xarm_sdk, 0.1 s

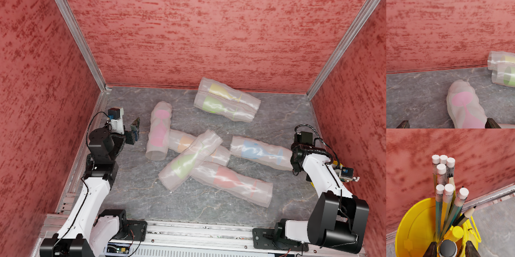R 216 -484 145, -5 -85 -52, -91 25 -32, 27. L 353 287 251, 97 -15 -20, -15 -99 2, 68. Camera -108 20 941, 53 3 -85, 6 -100 0
right.set_servo_cartesian([215.9, -484.4, 145.2, -148.5, -52.1, -130.9])
right.set_gripper_position(244)
left.set_servo_cartesian([353.1, 287.0, 251.3, 173.3, -78.6, -2.0])
left.set_gripper_position(617)

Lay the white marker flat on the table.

right.set_servo_cartesian([219.7, -488.9, 144.0, -147.9, -51.4, -131.3])
right.set_gripper_position(247)
left.set_servo_cartesian([353.0, 287.0, 251.4, 173.4, -78.7, -2.1])
left.set_gripper_position(608)
